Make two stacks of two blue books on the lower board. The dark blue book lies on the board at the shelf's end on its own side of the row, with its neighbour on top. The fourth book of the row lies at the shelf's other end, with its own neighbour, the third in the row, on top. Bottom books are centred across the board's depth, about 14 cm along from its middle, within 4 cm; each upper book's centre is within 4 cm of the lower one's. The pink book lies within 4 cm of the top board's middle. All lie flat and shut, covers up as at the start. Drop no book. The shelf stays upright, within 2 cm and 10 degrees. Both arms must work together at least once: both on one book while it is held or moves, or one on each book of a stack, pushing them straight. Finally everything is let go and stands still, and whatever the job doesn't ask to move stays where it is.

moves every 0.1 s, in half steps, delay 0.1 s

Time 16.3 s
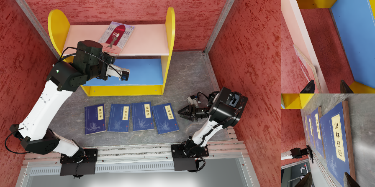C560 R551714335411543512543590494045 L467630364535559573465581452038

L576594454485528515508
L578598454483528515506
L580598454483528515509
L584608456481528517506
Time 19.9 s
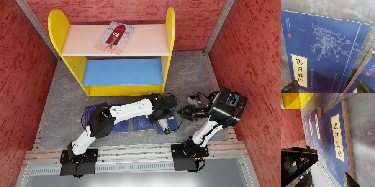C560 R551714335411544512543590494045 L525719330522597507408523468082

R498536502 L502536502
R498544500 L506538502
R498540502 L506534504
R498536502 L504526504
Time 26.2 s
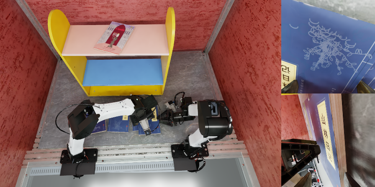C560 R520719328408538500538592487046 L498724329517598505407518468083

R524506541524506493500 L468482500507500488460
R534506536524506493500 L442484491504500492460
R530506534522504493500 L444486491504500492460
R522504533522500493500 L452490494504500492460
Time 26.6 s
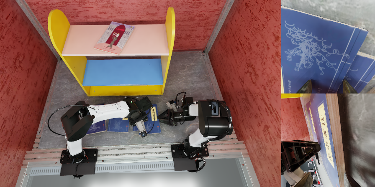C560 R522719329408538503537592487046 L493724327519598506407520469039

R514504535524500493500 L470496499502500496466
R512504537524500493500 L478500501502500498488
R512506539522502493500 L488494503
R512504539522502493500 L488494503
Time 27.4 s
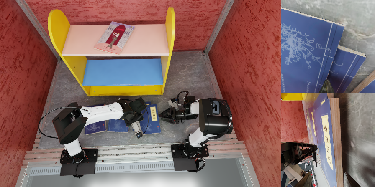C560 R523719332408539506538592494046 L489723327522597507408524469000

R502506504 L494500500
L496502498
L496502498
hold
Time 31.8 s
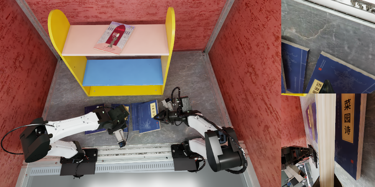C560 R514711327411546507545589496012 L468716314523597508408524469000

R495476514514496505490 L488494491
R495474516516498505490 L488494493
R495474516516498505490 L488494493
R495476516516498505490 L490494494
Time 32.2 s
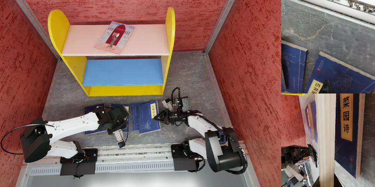C560 R514710327411546507545589497012 L467716314522597508408523469000

R495482512512498505490 L492498496
R498490508508498504490 L496500498
R498494504
R498494502
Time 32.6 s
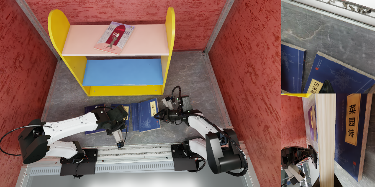C560 R514709329411545509545589501012 L466716313522597507407523470000

R496496498
R496496498
R498498496
R498500496
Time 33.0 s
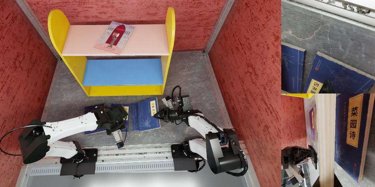C560 R514708329410543510544590503012 L466716313522597507407523470000

hold
hold
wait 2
R500486508480518507490 L506496500500494498514
R501470520463534514490 L514492501500492498506
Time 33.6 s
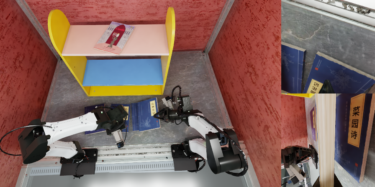C560 R513707329410543510543590501012 L466716313522597507407523470002

R514466531459558512490 L526486501502482498506
R528472535460574508490 L538478502502476496500
R540464546480586501490 L554472507504466496510
R545450560500594496490 L560470511506458496508
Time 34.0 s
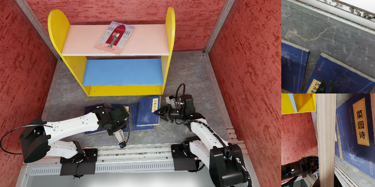C560 R514700332411538524535592482012 L469714312522597508410524464008

R527410571516588497490 L563476513508452498513
R512384577522582499490 L563484513508446498509
R495362592518578503490 L563490515508444498513
R485340607522576507490 L563494519508442496509
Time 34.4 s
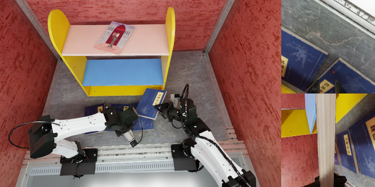C560 R511683336423534553528594481012 L480712313521597514420525445026

R476344623521580511490 L567496521510438495515
R474356631521582515490 L569496521510436495510
R478394631517584513490 L571500522510436495515
R484420629515586511490 L569506523512434495510
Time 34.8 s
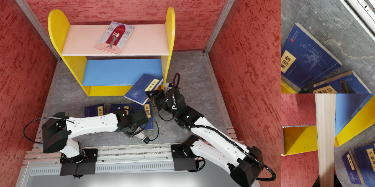C560 R501669348435534568525594477012 L489713315517596520435526429042

R502440626515586511490 L561512523512436495514
R512452625516588509490 L555518521512438495509
R528454626517590511490 L541518518510450495509
R534448624521590511490 L533514516510458495500
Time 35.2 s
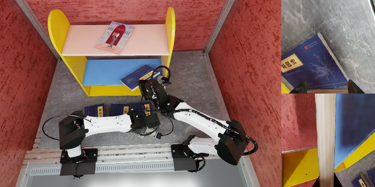C560 R493668364459538583521593468012 L498717317512596526457529414059

R532464618519584511490 L521506513510472496500
R529484612516578507490 L518500509510482496500
R523516593506564502490 L514496507510490498500
R522538579498554496490 L512494507508494498500
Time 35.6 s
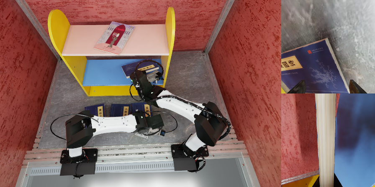C560 R488671383486537592510593464012 L500719318509595529470530410062

R531536554494542494490 L512494507508496498500
R534524540494532494490 L512494507508496498500
R543504528500528496490 L512494507508498498500
R543490528504526498490 L510494504508498500500
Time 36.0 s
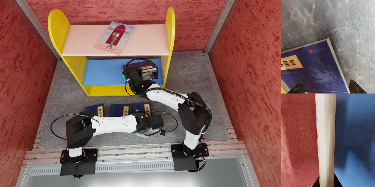C560 R488679389495545589508589456012 L500719319509595530471532410062

R543492524506522496490 L506496502
R541498518506520494490
R537500514506518492508
R534500510506518492500
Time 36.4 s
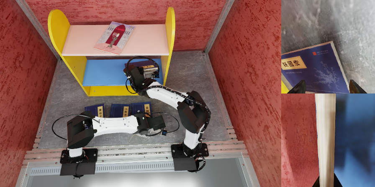C560 R490679391497545589506589455012 L501718319509594533472534410062

R530500509504518492514
R530500509504518492506
R530506507500518492512
R532510506498516492507
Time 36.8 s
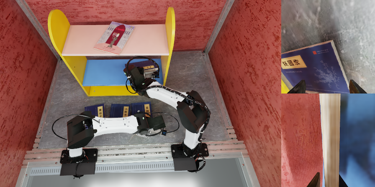C560 R489680391498546589506589455022 L501718319508594533471534410062

R532522502496516492509
R530534497495516490500
R528540495493514490500
R528542493493512490500
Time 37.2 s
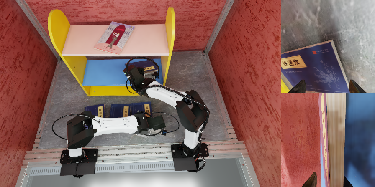C560 R490683391499548587505587452031 L501718319508594533471534410062

R527530479495508490500
R526522465498504492500
R527518437498498492500
R524500415502492494500
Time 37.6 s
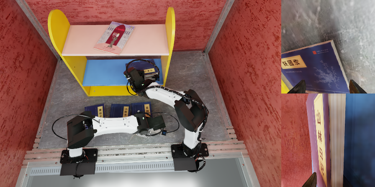C560 R491688389500551586507586449031 L501718319508594533471534410062

R521488403504488494500
R517484407504488494500
R517478435506494494500
R520478457506498494500
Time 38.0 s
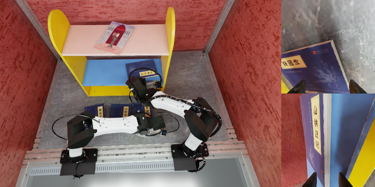C560 R491686374490551585511586450031 L501718319508594533471534410062

R523490477504502492500
R527502485502504490500
R527506489501506488500
R526506491501506488500
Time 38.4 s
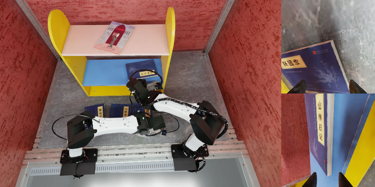C560 R491684372488550586511586451031 L501718319508594533471534410062

R526504491503506488500
R524504491502506490500
R524502493502506490500
R520500497502506492500
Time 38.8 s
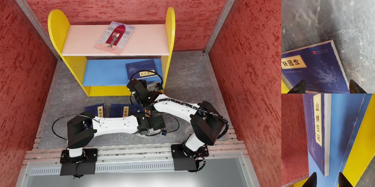C560 R492685371489551585512586450031 L501718319508594533471534410062

R514498501504506494500
R510500500502504496500
R506500500
hold
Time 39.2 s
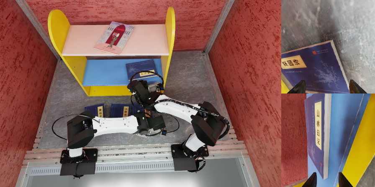C560 R494685371493550586514586451031 L501718319508594533471534410062

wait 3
R500504498500496500500 L500500500504500498500
R502508494502492500500 L500498500508500496500
R509518486502480502500 L498496498518500493500
R507522480504468504500 L496494498528500491500
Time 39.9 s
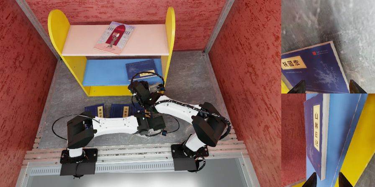C560 R496687369492550586517586451031 L502719318509593534471536411062

R505528474506452508507 L494488500535498490500
R499526474507442510507 L502472506537496484500
R493526472509436512507 L507464514531494482500
R483520471511430515500 L505466518523494483500
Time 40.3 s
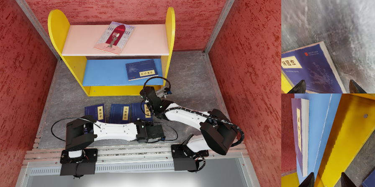C560 R503695364479552583526585454038 L500721316510589544468545417062

R478516469513428515505 L503472518517492487500
R478514465515426517500 L499476514511494489500
R476510461515424517505 L498478510508494490500
R478508457517422517500 L498480508508496490500
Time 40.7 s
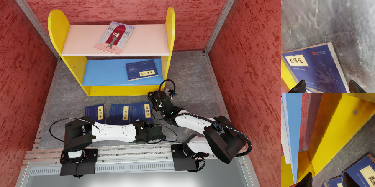C560 R508704359457551574536585462044 L501719317512586549470550419062

R476504455519420517506 L498480508506496492500
R478504451519420517500 L500488504504498494500
R480506449519420515505 L502496502
R483512445517420515500
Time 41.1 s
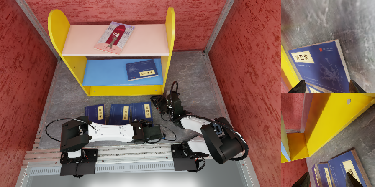C560 R512710354436548560542587475051 L501716318515584552474554420062

R483508447517428515500
R482502451515436515500
R478492461515450515500
R479486471513462513500
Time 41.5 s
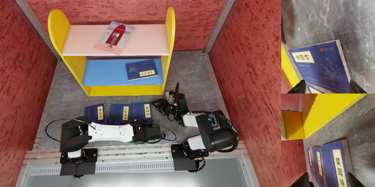C560 R514715349422545543544589488053 L501716318515584552474554420062

R481484479509472510500
R485484487507480510500
R488486491504486510500
R490488494502488510500
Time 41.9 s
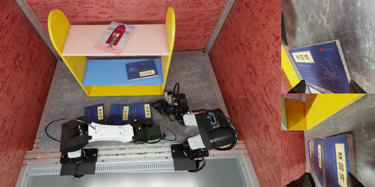C560 R513714347417542537544590496053 L501716318515584552474554420062

R490490494502490508500
R490490496502490508500
R492490498502492506500
R494492500502496504500
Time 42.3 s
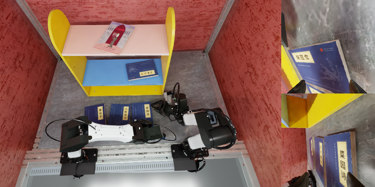C560 R512714346415540534541591497053 L501716318515584552474554420062

R496492502
R498494504
R500496504
R500496504
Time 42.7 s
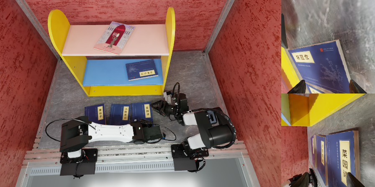C560 R511713346414539533541591499053 L501716318515584552474554420062

hold
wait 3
L500504500494500504500
L500504502490500504500
R504502502 L500508504478502507500
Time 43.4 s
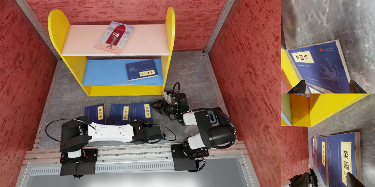C560 R511713347414538533540592499053 L501716318515584552474554420062

R506502502 L504510506467504510500
R506502504 L505518510465502510500
R506502502 L502526508467502510500
R504502500 L498536498476504509500
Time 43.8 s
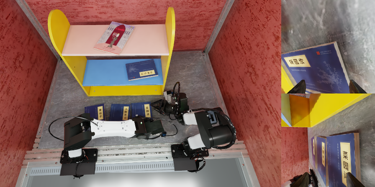C560 R512713347414539534540591498053 L502719320512591539473541413062

R504502498 L498538494484504507500
R502502498 L500532496490504504500
L502528500494502502500
L502522504
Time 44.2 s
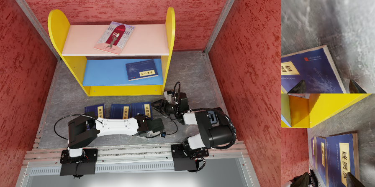C560 R512713347414539534540591498053 L501724318509594533470535411062

L500518504
L499514512
L497510518
L494508532
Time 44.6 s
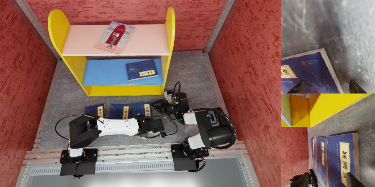C560 R512713347414539534540591499053 L501725318510594533470534411062

L492508542
L489508552
L491506556
L493506558
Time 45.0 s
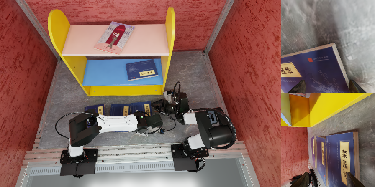C560 R512713347414539534540591499053 L499726325509594532471533410062

L497504560
L501500556502506498500
L503500552502510498500
L504500544504514498500
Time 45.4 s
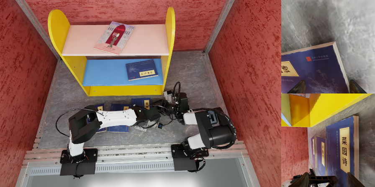C560 R512713347414539534540591499053 L498726331508594532470533411062

L504498538504516498500
L505500530504512498500
L505500522504508498500
L503506518
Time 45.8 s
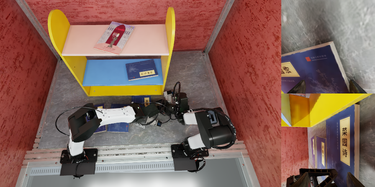C560 R512713347414539534540591499053 L498726335511594533464534413062

L501510514
L501512514
L499514514
L499512514
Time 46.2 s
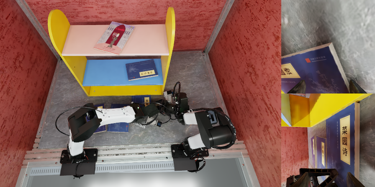C560 R512713347414539534540591499053 L498726335512594533463535414062

L499512516
L497510522504496500500
L497508528506494500500
L497506530506494500500
L495506530508494500500
